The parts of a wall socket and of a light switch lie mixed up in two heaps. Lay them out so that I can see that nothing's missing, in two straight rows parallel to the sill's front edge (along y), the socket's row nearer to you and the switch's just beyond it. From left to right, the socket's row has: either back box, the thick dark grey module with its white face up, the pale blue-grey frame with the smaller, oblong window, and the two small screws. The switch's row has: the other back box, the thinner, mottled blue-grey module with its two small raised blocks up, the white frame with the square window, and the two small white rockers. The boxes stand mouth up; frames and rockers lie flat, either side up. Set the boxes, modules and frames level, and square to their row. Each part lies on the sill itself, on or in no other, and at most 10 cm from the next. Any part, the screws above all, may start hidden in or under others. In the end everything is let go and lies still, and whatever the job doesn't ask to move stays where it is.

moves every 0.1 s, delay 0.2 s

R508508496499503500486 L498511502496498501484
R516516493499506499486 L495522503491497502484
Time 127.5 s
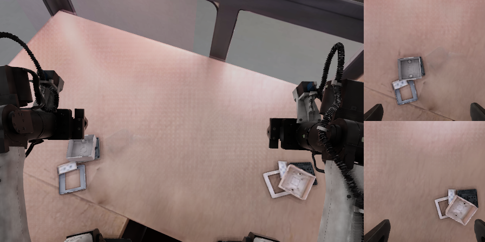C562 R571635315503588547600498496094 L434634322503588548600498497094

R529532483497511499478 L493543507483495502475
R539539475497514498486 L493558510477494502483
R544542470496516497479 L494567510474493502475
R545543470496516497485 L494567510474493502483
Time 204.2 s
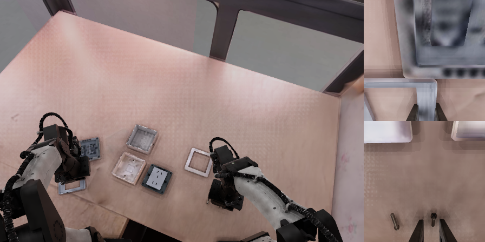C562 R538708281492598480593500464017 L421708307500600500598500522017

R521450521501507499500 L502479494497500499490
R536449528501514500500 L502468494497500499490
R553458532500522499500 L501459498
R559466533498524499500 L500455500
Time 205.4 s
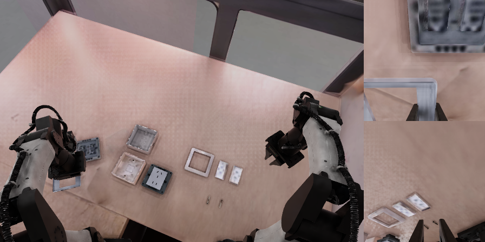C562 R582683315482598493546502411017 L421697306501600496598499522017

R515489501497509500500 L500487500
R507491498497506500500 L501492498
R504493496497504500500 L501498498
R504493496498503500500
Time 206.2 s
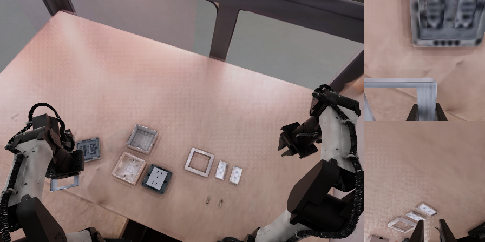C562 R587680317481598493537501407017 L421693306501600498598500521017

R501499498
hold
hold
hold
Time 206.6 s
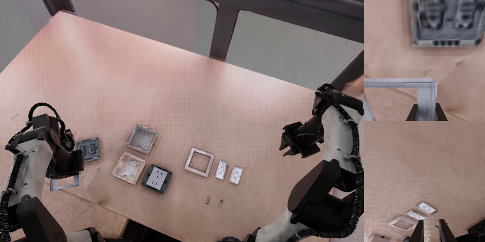C562 R587680317480598492536500407017 L421693306501600498598500521017

hold
L513501498501499501490
L526501496500498501490
L551502492500501501490
L568504485500503500490
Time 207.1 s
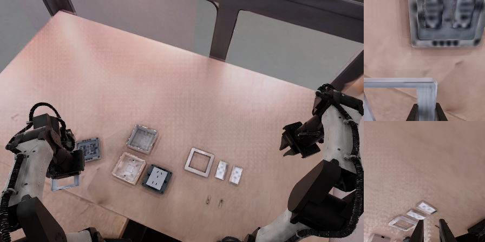C562 R587680317480598492536500407017 L424693307501600498598500519017

L577505480499505500490
L577505480499504500490
L576505480499503500490
L575507479498502500490
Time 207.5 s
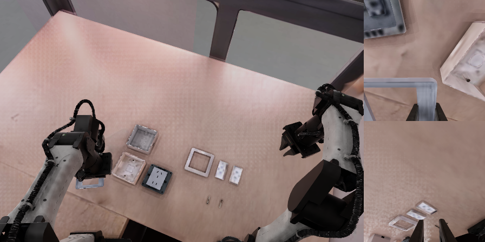C562 R587680317480598492536500407017 L449692304500600501600500503017

L573507480498503501490
L574507484498503501490
L575505489499505501490
L577503491500506501490
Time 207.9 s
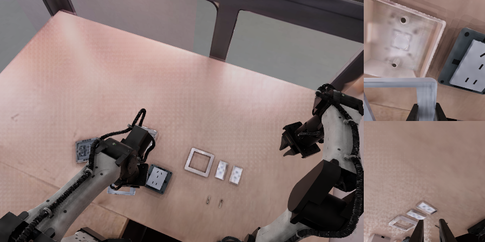C562 R587680317480598492536500407017 L478693296499600498599501484017

L577503491501507500490
L577504491501507501490
L575510492501507500490
L574515494501508499490
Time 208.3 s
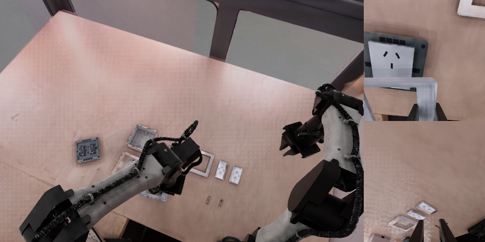C562 R587680317480598492536500407017 L501692292499600499596500471017

L550527496501504500490
L530537499501501499490
L510537500500498500490
L501535500500497501490
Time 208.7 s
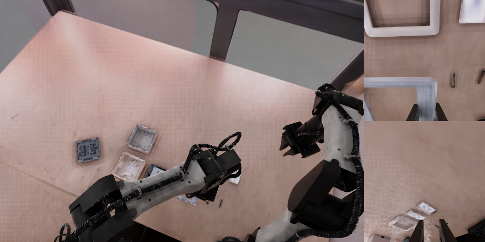C562 R587680317480598492536500407017 L521697290500600500592500460017

L496532498499497503490
L492529497499497504490
L493523498499497504490
L494519498499497503490
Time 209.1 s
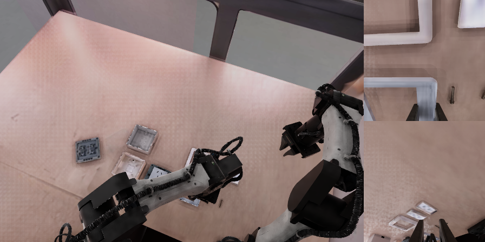C562 R587680317480598492536500407017 L521703290500600500592500460017

L495517499499497503490
L494516499499497503490
L494516498499497503490
L494516498499497503490
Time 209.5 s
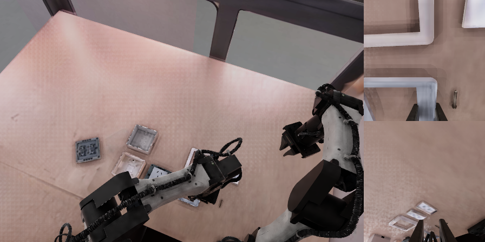C562 R587680317480598492536500407017 L521704290500600500592499460017

L495514498499497503490
L496509499
L499503500
hold
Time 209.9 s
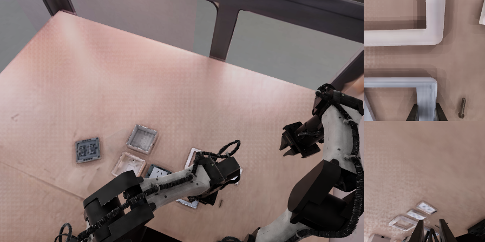C562 R587680317480598492536500407017 L520708289498600499593501462017

L498501500
L498501500
L498501500
L498501500
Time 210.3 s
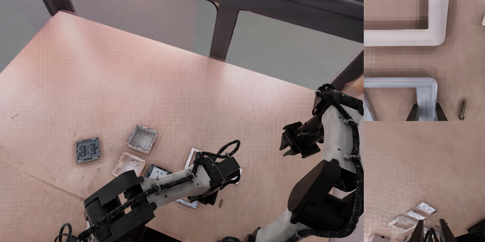C562 R587680317480598492536500407017 L520708289498600499593501463017

L498501500
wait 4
L499500500501500500516
L499500500501500500516
L497492499500500501513
L498485497
L496467499
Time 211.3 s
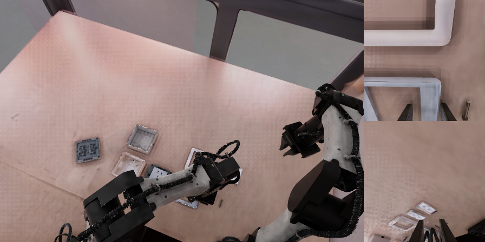C562 R587680317480598492536500407017 L519708290497600500593503463031

L495449500
L473444510499496500500
L454443521501493498500
L431453527501490499500
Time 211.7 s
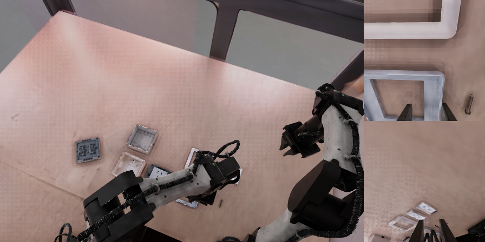C562 R587680317481598492536500407017 L518703290495600499593505464031

L419467526501490502500
L417477522500492504500
L419480522500493504500
L421479524501494503516
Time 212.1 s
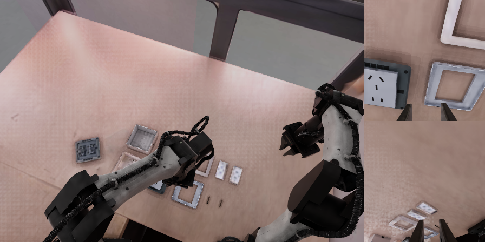C562 R587680317481598492536500407017 L492695303495600499599505484031

L422478524502494503516
L422478523502497504522
L421478522501500504515
L421478522500499504522
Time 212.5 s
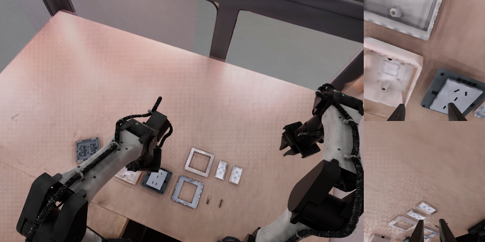C562 R587680317481598492536500407017 L467693313492600498600508499057

L423477523501497504515
L426475528502496504522
L427477532503495504515
L434488531502494503512
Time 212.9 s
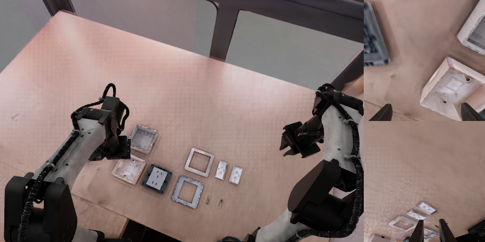C562 R587680317481598492536500407017 L444690321490599498599510511082

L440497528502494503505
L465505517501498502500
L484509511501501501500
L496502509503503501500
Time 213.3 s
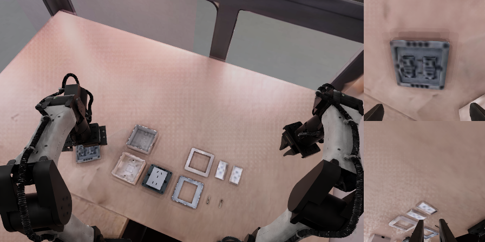C562 R587680317481598492536500407017 L424692328488599495596513523093

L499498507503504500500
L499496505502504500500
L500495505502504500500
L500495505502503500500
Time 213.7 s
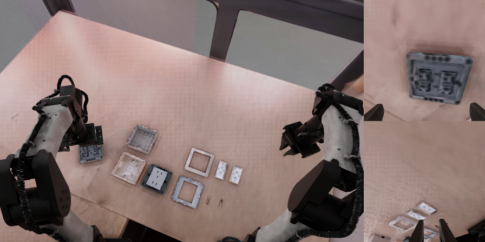C562 R587680317481598492536500407017 L423694329487599496596513523093

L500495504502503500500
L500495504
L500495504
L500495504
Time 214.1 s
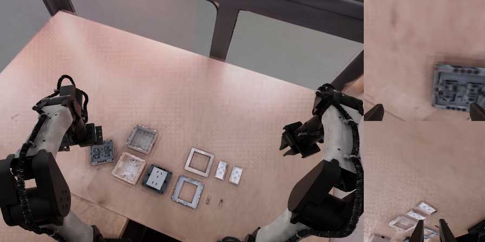C562 R587680317481598492536500407017 L423694329487599496597513521093

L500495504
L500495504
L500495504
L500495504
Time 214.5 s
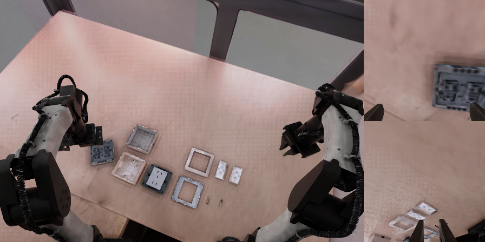C562 R587680317481598492536500407017 L423694329487599496597513520093

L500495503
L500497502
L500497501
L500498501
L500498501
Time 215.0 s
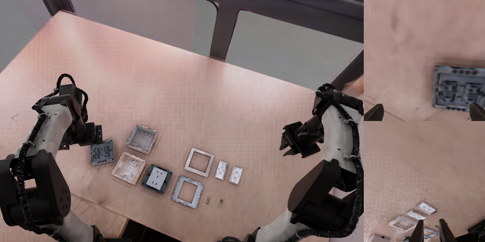C562 R587680317481598492536500407017 L424693330487599498597513520093

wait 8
L511493498
L520487495499500501500
L534487494
L544490491499499502500
L532504486496498501500
L515515484494498501500
L501518482493497501500
